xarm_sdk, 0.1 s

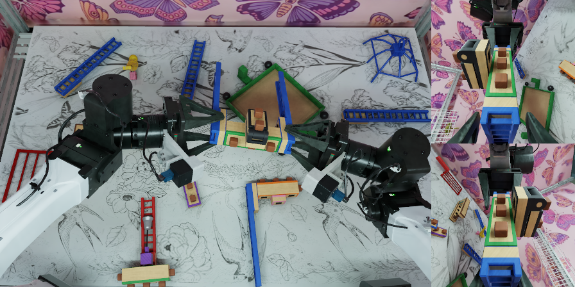R 280 -127 258, 33 94 1, 40 -15 90, 31. L 290 5 273, 14 -97 -22, -40 14 -91, 53. Camera 3 2 866, 40 0 -92, 0 -100 0
right.set_servo_cartesian([280.3, -126.9, 258.2, 89.4, -25.2, 161.0])
right.set_gripper_position(287)
left.set_servo_cartesian([290.3, 4.9, 273.0, -103.4, -21.3, -166.8])
left.set_gripper_position(490)

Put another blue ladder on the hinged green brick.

right.set_servo_cartesian([289.3, -130.3, 249.8, 89.8, -24.6, 157.9])
right.set_gripper_position(0)
left.set_gripper_position(503)
